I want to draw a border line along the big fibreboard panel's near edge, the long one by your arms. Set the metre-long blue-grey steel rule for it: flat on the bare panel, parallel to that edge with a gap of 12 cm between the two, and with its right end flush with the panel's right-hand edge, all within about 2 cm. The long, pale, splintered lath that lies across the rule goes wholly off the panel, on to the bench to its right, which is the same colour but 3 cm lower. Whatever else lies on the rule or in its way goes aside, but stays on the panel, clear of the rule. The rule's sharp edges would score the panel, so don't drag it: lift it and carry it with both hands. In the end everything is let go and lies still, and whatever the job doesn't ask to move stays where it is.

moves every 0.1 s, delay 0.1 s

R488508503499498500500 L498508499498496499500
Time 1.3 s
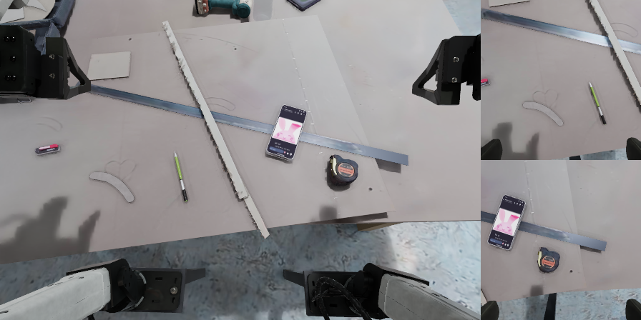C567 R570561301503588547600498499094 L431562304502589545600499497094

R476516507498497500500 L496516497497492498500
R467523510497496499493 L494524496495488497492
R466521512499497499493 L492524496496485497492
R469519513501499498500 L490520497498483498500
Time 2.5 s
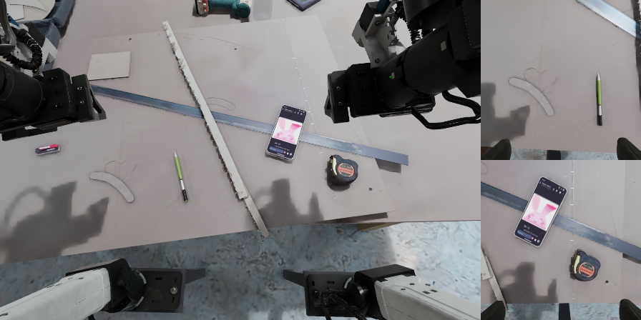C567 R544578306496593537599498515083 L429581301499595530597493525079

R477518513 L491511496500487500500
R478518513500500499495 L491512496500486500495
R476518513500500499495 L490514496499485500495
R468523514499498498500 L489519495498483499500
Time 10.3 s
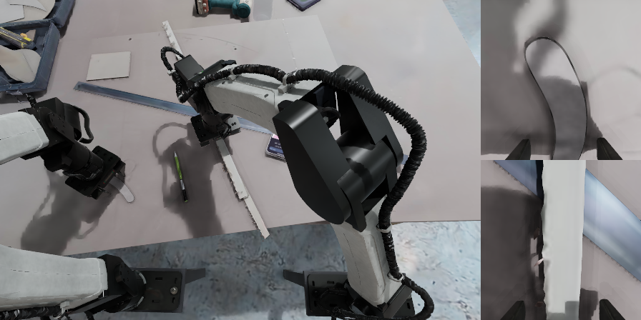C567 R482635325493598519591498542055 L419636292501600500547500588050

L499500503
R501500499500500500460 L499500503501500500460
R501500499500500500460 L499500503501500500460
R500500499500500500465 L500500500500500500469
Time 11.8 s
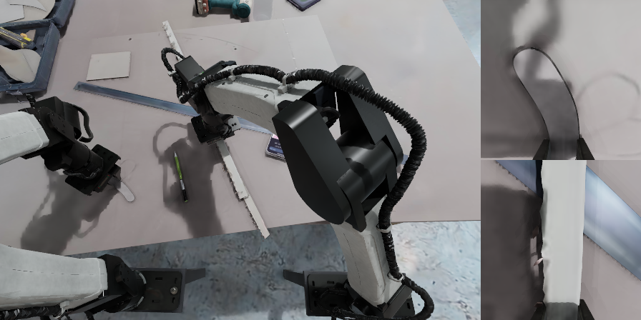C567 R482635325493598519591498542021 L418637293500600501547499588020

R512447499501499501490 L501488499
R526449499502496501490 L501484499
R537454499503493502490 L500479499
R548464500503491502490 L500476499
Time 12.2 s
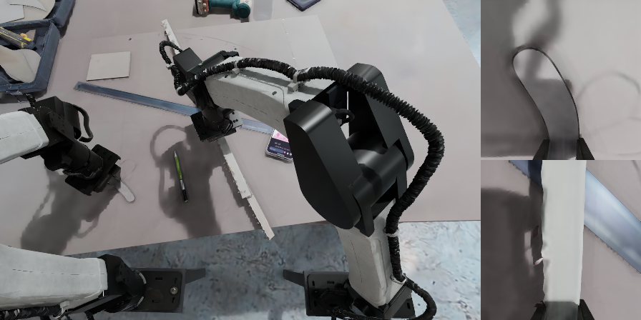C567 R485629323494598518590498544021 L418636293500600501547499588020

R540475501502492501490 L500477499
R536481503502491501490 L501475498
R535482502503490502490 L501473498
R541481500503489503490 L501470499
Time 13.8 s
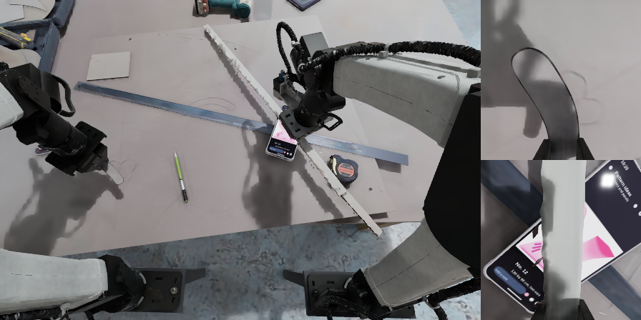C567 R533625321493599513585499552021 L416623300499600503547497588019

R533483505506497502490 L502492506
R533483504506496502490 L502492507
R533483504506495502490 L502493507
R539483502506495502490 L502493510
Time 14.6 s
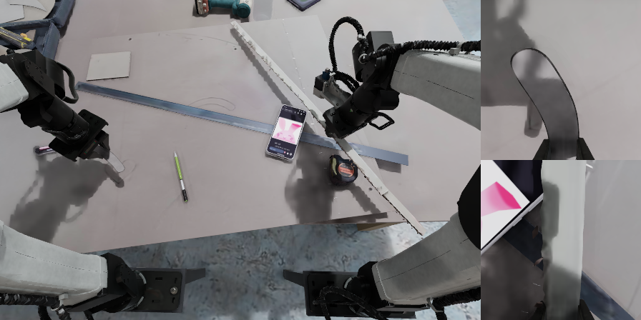C567 R556625322492599514585499552021 L415623307499600503548498588019

R533484502505496501490 L502493506
R532484502504496501490 L502493506
R533484503504495501490 L502493507
R539484504504495502490 L502493510
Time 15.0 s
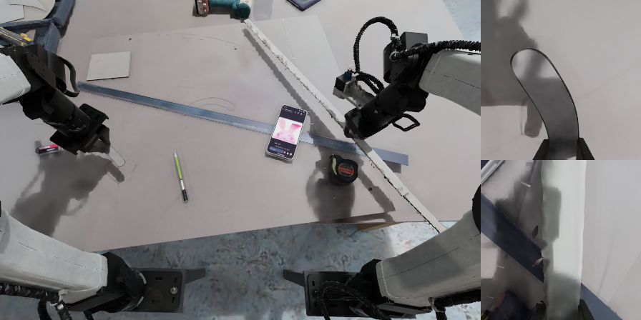C567 R568624322492598516585499552021 L415623311499600503547497588019

R533486503503496501490 L503493506
R532490504501496502490 L503495505
R531493505499495502490 L503496506497499499490
R538494507499495502490 L502497509497499499490
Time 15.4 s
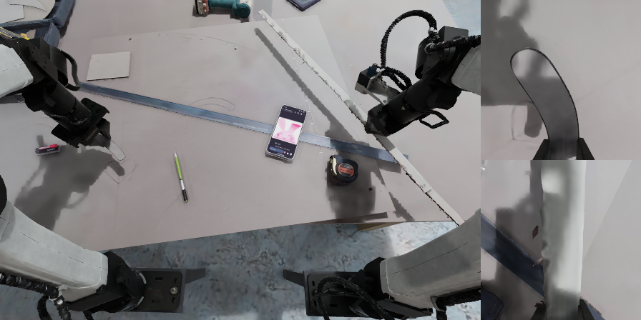C567 R580622324493598519585496552021 L414623315499600503547497588019

R531493503500496502490 L503496506
R530493505500500502490 L503497504
R529492509500503503490 L504500503
R536492516500507503490 L503502505
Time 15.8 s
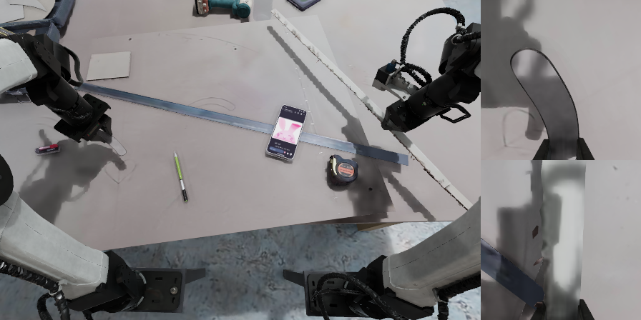C567 R591622327493598519586496551021 L414624318500600503547498588019

R529493510500506503490 L503501504
R526493512499509503490 L503502503
R524493516499511504490 L502503503
R530493524500514503490 L502507503
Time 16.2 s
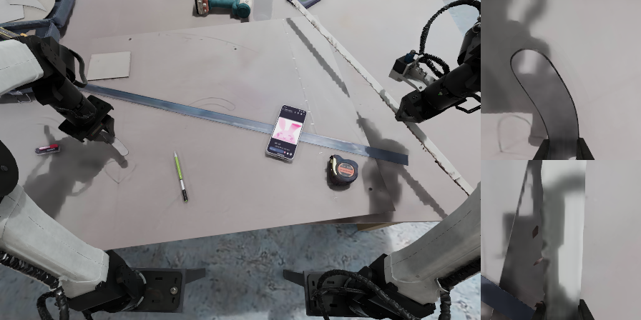C567 R600622333495598520589495545021 L414627319500600501547499588019

R524494514499513503490 L502506503
R523495513498514504490 L503507502
R524495516497515504490 L503509500
R530495525498518503490 L504512499
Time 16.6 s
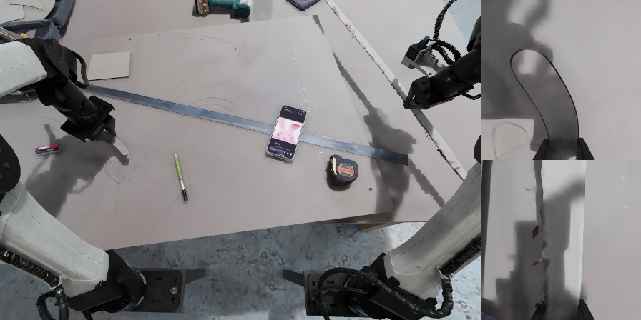C567 R608621342496597522594496534021 L413628320500600502547499588019

R522498513498514503490 L504511497
R518510505496513503490 L504510497
R517521501495512503490 L504508498
R519523506497510501490 L504507497
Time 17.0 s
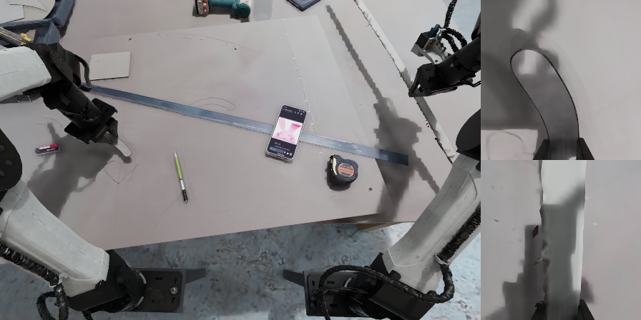C567 R613623350497597524597497523021 L413631321500600502547499588019

R516528501497508501490 L504508497
R513525497498505500490 L504507496
R513520498500504498490 L504507497
R513520498501503498490 L504506496
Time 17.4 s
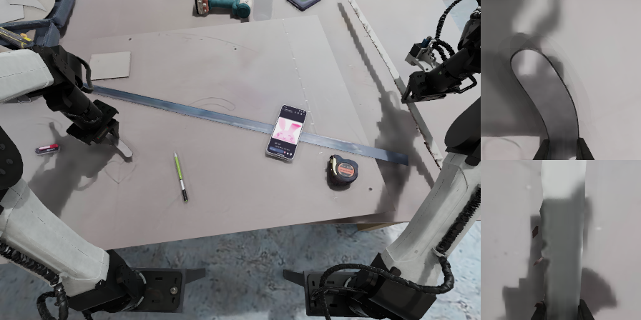C567 R614632351496598520598501518021 L413633321500600502547498588019

R513519499501503498490 L504506496
R514513500502503498490 L504505496
R514511501502502498490 L504505496
R513512499501502498490 L504505496
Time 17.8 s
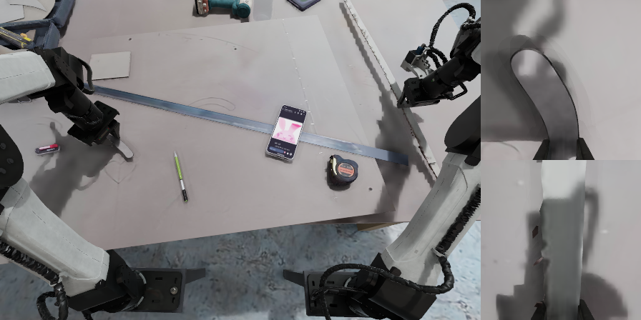C567 R614637351496598520599500517021 L413634321500600502547498588019

R512512498 L504506496
R511514497 L504506496
R511514497 L504506496
R511514497 L504506496
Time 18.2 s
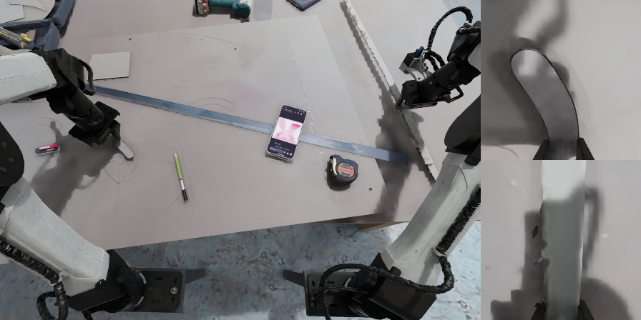C567 R614639351497598521599500517021 L413634321500600502547498588019

R511510497 L505505495
R511507497 L505504495
R511505497 L504503495
R511504497 L504502496
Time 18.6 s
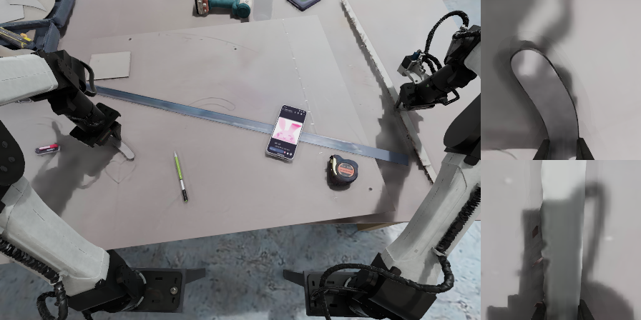C567 R614641351497598521599500517021 L413635321500600502547498588019

R510505497 L504502496
R510505496 L504502497
R509504497 L503501498
R507502497
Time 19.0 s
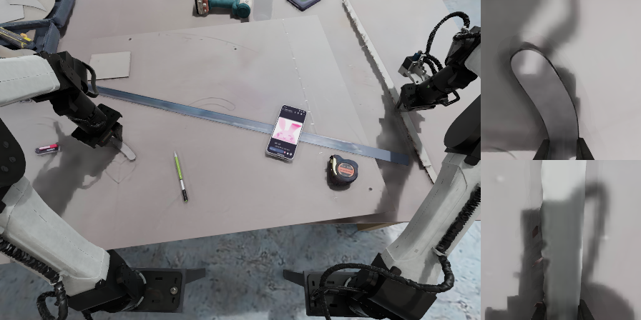C567 R616642351498598521599499516021 L414636320500600501547499588019

R503501499
hold
hold
hold
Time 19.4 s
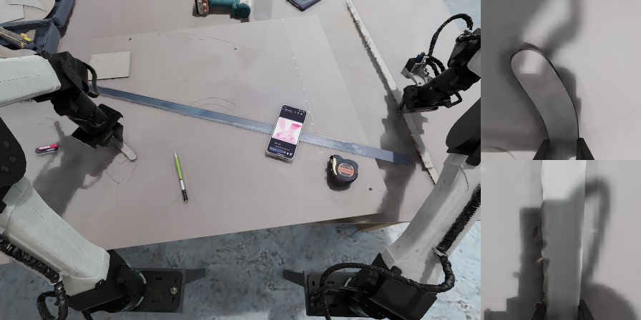C567 R617643350499598521599498515021 L414636320500600501547499588019

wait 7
R499499501500500500534 L500500499500500500531
R499499501500500500534 L500500499500500500531
R500499501500500500527 L500499499500500500525
hold
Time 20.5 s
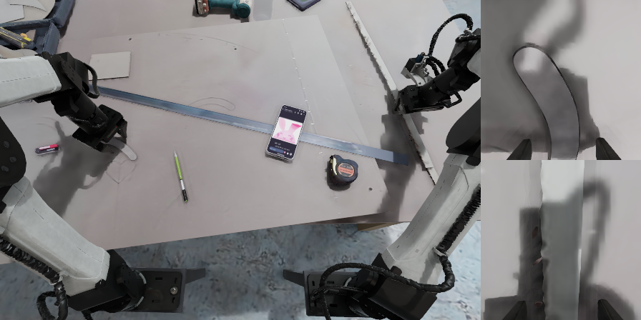C567 R618643350499598521599498515053 L415636320500600501547499588049

hold
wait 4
R500489500 L499492500
R500478500 L499485500
R498457498499503500500 L501471500500504500500
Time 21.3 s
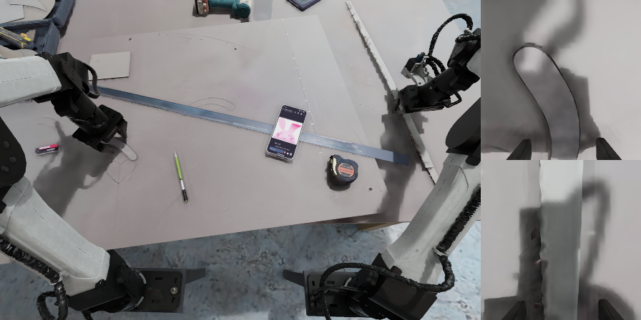C567 R618642351499598521599498515054 L415636320500600500547500588049

R494440493496506501500 L502457500501507500500
R483435480494510502500 L508447500503513501500
R471437467492512502500 L515442497504517501500
R459457456490511503510 L520454493503518501500
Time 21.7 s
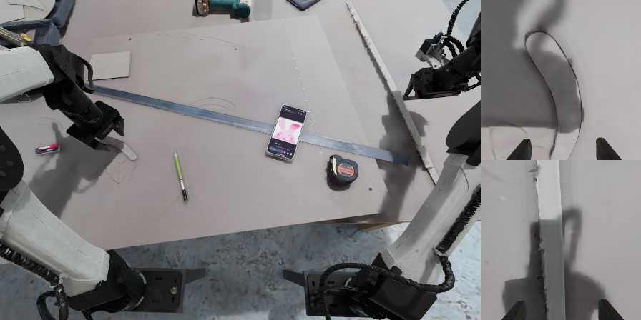C567 R618629352500598521600498509054 L416629318501600499551501586049

R456465456493510501510 L522468491502517500500
R459472460496509500506 L521479490501516500500
R476477475500508498500 L514486491501512500500
R480480482502508496507 L518490487500511500500
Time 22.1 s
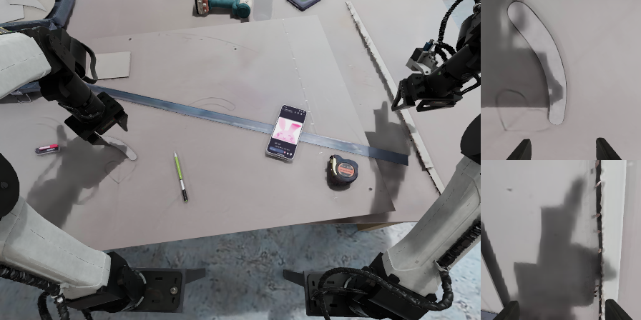C567 R603624337496600509600504501064 L422621317501600500564499577049

R479482482503508496506 L521492486501512500500
R471483474502508496500 L527492484502513500500
R479479483504506496500 L519491490503511500500
R480479485505506495507 L519491493504510500500
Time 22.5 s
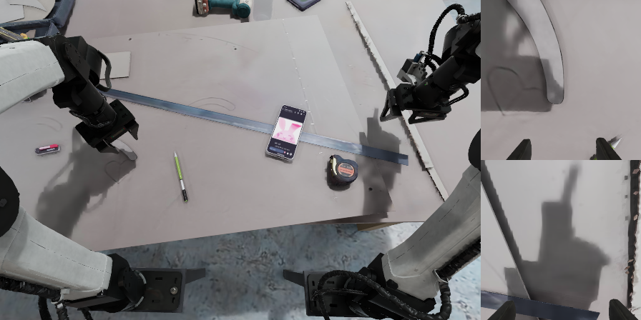C567 R595624329496600505600504495069 L429622311501600497571501570049

R479482482504507496507 L520492494504511500500
R472485473502508496500 L526494490504513500500
R478484481502506497500 L520493496505511500500
R479484482503507496506 L519493497506510500495
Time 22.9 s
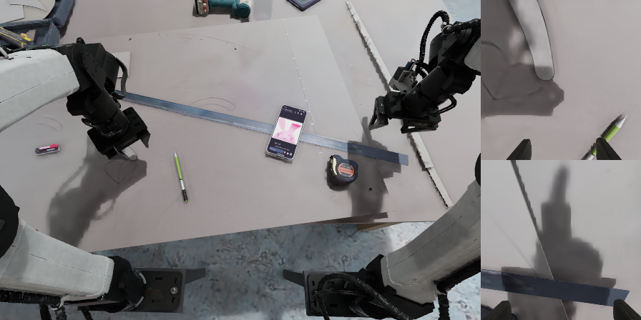C567 R587623322497600503599503490076 L436622306501600495578502562049

R477486478503508496506 L520493498507510500495
R470488469501508497500 L526494494506512500500
R478486478502506497500 L520493498506510500500
R480486481503507497507 L519494499506509500500
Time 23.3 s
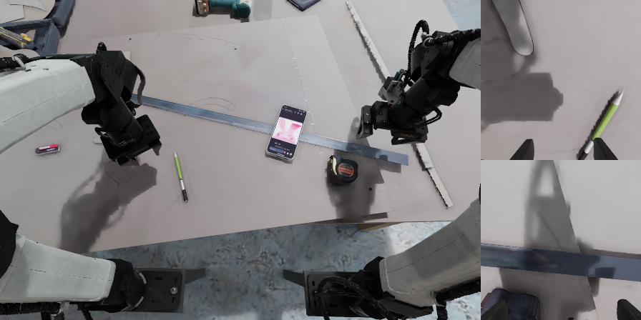C567 R578623315498600501599502485081 L443622302501600495584502554045

R478489477502508497507 L520495498506510499500
R473491470500508497500 L524495495506511499500
R478490477501507497500 L520494498506509499500
R483490480502507497507 L517494501507507499500
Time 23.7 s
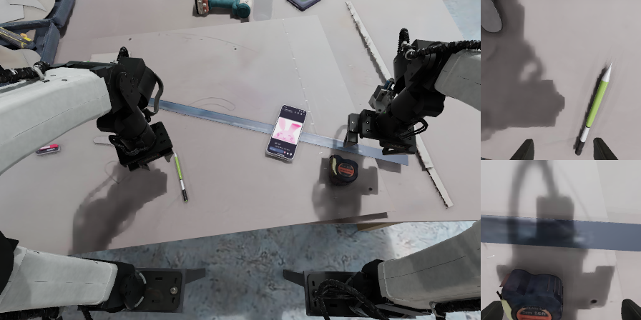C567 R570622308498600500598502481088 L449623299500600495589502545045

R487491480502507497507 L514494502506506499500
R487492480501506498500 L514495501506506499500
R488491484502505498500 L513494502506505499500
R491491486502504498500 L511494502506504499500
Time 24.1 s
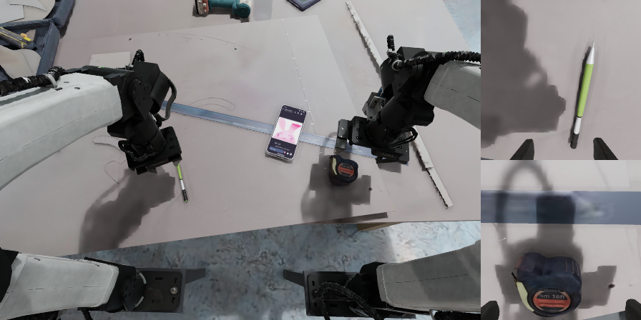C567 R564622304499600499597501476094 L453623297500600495592502539045

R492493485501504498500 L509493504506503498500
R493492486501503498500 L508494504506502498500
R494492486501503498500 L507494504506502498500
R494492486501503498500 L508494504506502498500
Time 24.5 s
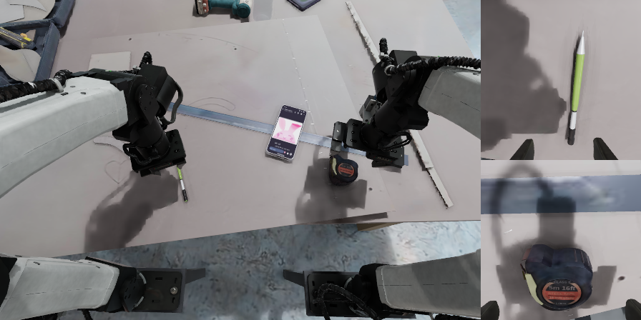C567 R562622302499600498596501474094 L456623296500600495593502535045

R494493485501503498500 L509494504506502498500
R496493486501502498500 L507494505505502498500
R498493488 L505494506505501498500
R500493490 L504493507505500498500
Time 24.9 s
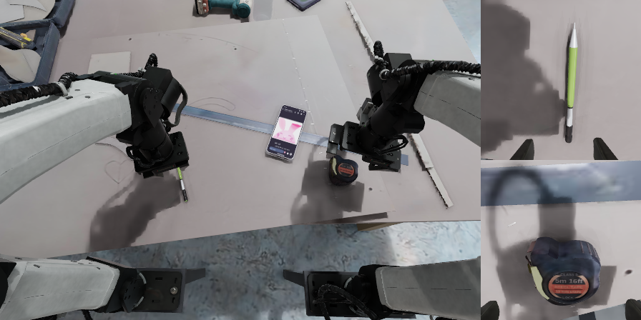C567 R560622300499600498596501472094 L457623295500600496594502533045

R500493491 L504493506505500498500
R500493491 L504493507505500498500
R500493491 L504493506505500498500
R501493492 L503494506505500499500
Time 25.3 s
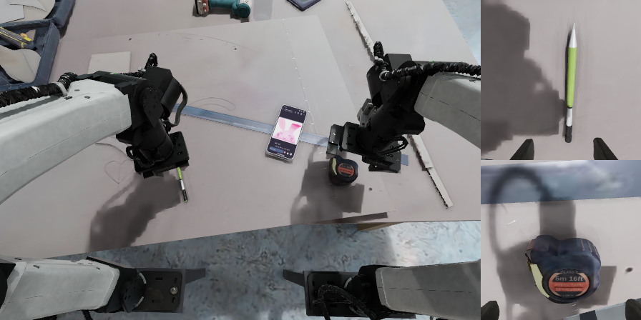C567 R559621300499600499596501471094 L457623295500600496594501533045

R501496494 L503496505504500499500
R501499495 L502498503
R501501495 L501500502
R500501496
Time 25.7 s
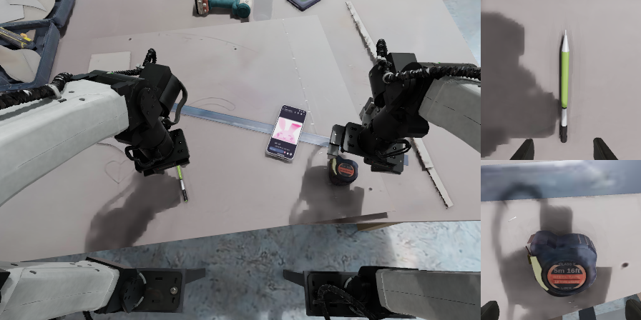C567 R560620299500600501596500471094 L458622296501600500594499533045

R500501498
hold
hold
hold
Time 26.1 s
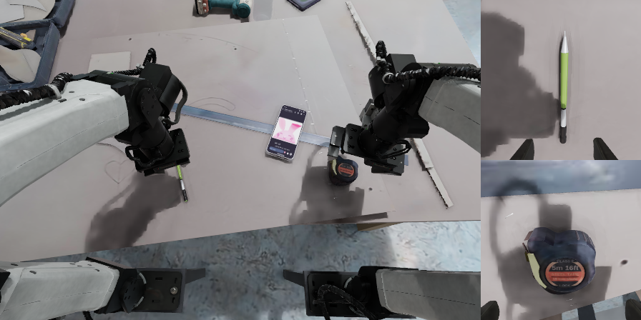C567 R560620298500600499596499471094 L458622297501600501594499533045

R500512500500498500500 L500510498
R500522500500497500500 L500519496
R500521502501497500500 L500519495
R501520510503497500500 L501521497
R501518515505497500500 L502521500
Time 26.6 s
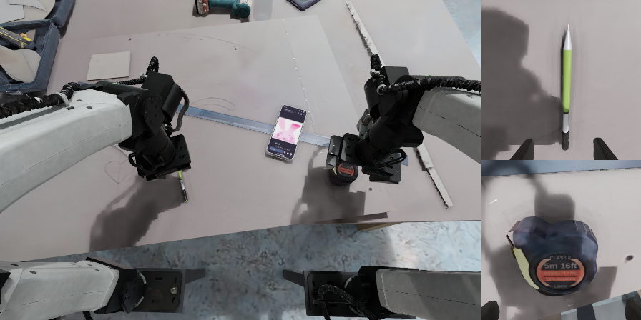C567 R559624294500600496596498471094 L458626295501600501594499533045

R501520514504497500500 L501523499
R501519512503497500500 L500523497
R501517513503498500500 L500521499
R501516512503498500500 L500519499
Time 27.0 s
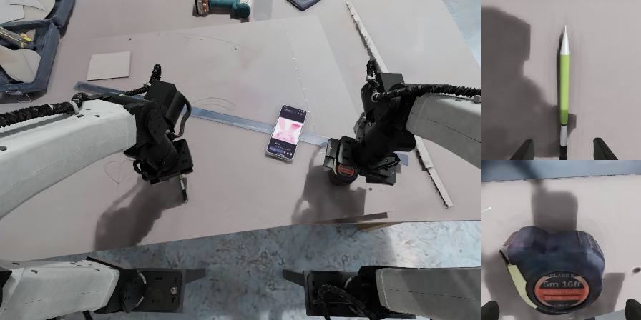C567 R559628295500600497596499472094 L458630295501600503594498533045

R501516511503498500500 L500517499
R501516511503498500500 L499517497
R501516511503498500500 L499517496497500501500
R500516511503498500500 L499517496496500501500
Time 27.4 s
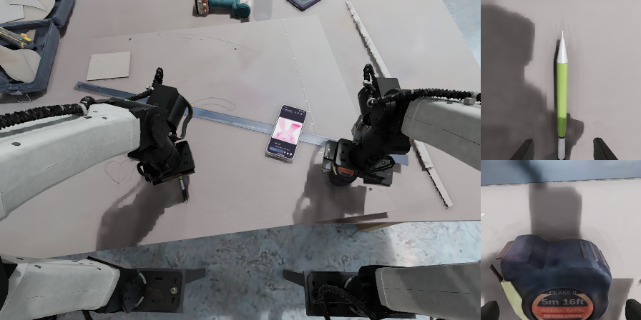C567 R560631295500600497596499472094 L459633296502600504594497533045

R501513510503498500500 L499514496496500501500
R501510510502498500500 L499512496497500501500
R501507510502498500500 L498510495497500501500
R500507510502498500500 L498509495496500501500
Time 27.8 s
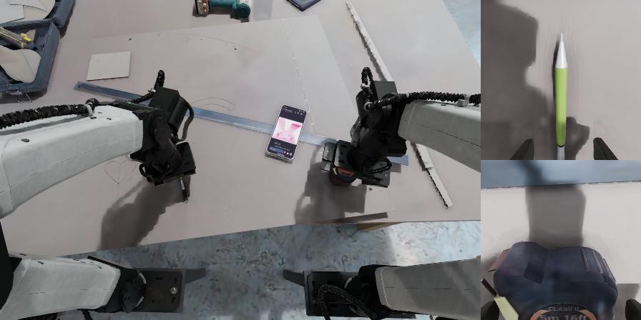C567 R560633295500600497596499472094 L459634296502600504594497533045

R500506510502498500500 L498508495496500501500
R501506510503498500500 L498508495496500501500
R501504509502498500500 L498507496497500501500
R500502507 L499505497
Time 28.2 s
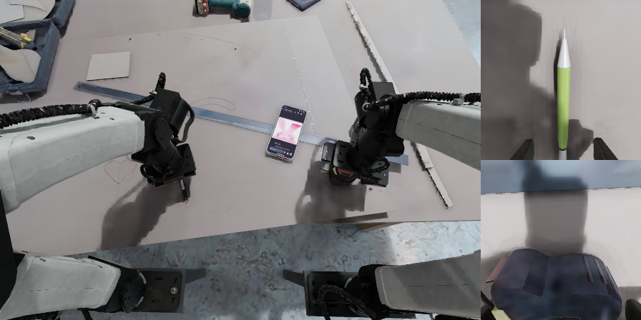C567 R560634296500600498596499472094 L459635295501600502594498533045

R500501504 L499503498
R500499503
R500499502
R500499501
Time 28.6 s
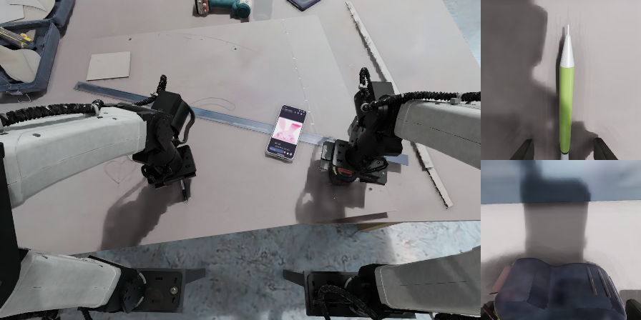C567 R560635297500600499596499473094 L459636295501600501594499533045

hold
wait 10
R500499500500500500460 L500500500500500500460
R500499500500500500460 L500500500500500500460
R500500500500500500460 L500500500500500500477
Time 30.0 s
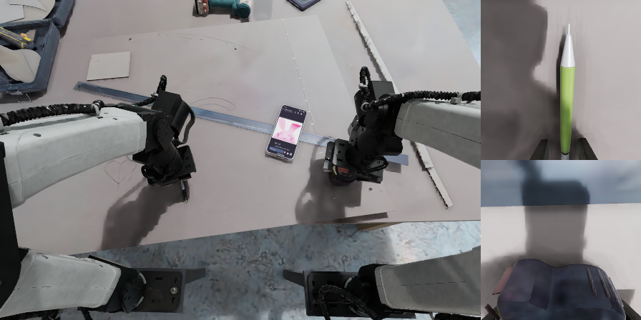C567 R560634298501600499596499474069 L458636295501600501594499533016

R499500500500500500460 L500500500500500500492
R500500500500500500460 L500500500500500500492
R500500500500500500460 L500500500500500500492
hold
